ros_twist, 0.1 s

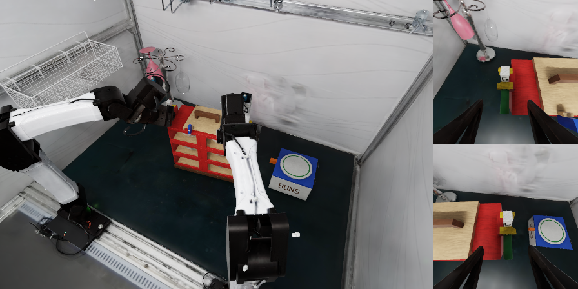R 402 -124 279, 75 12 -65, 16 -99 0, 75. L 360 156 281, 76 13 -63, 18 -98 1, 73. Camera -134 -299 817, 61 30 -73, 44 -90 0

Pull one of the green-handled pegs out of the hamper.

right_twist: {linear: {x: 0.021, y: 0.006, z: -0.020}, angular: {x: 0.01, y: -0.02, z: 0.00}}
right_gripper: {position: 0.070}
left_twist: {linear: {x: 0.022, y: 0.002, z: -0.015}, angular: {x: 0.00, y: 0.00, z: 0.00}}
left_gripper: {position: 0.067}
